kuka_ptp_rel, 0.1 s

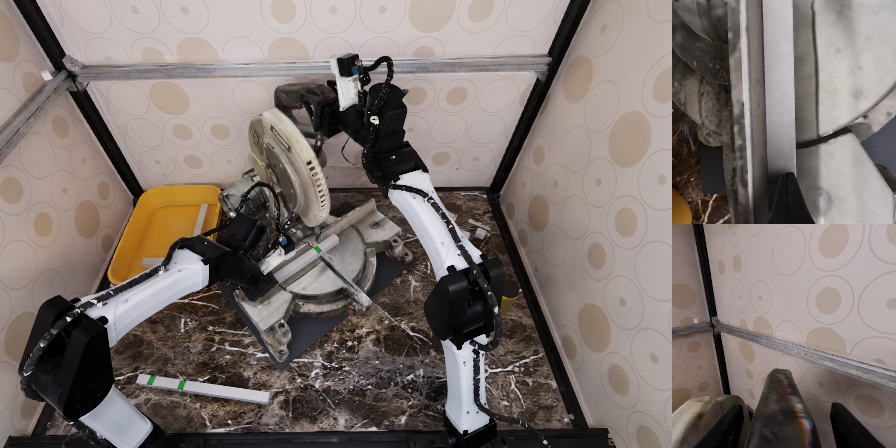R joints 21 118 126 -1 -19 3, 554 -37 475, 76 64 11, 64 -77 -1, 63. L joints -31 95 71 -42 2 22, 334 98 124, 33 -25 -91, -78 -62 -11, 0. Camera -129 -65 882, 64 0 -77, -1 -100 -1

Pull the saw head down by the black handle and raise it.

R: GRIP(63.9)
L: PTP_REL {A1 0.03, A2 0.06, A3 -0.34, A4 0.11, A5 -0.05, A6 0.05}
